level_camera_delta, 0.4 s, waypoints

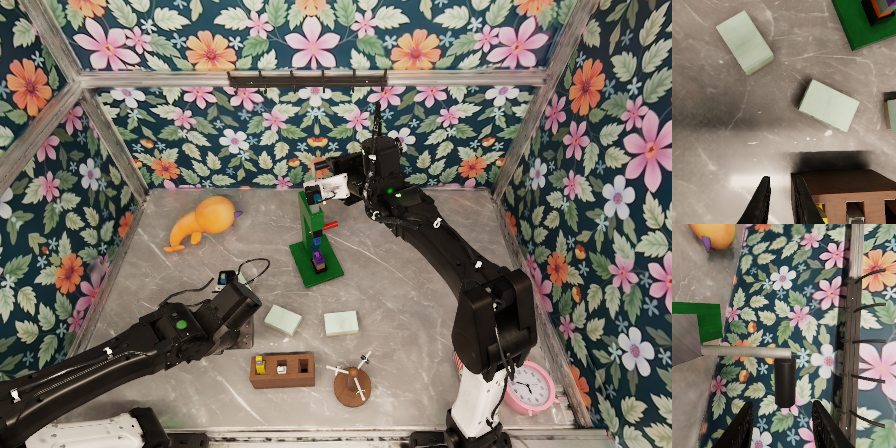R -13 566 626, -57 34 75, -13 -94 33, 40. L -211 748 337, 4 87 50, 100 -6 1, 18. Camera 885, -1 77 64, 100 1 0

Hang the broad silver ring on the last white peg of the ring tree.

R500500500500500500501 L493500505502501507499
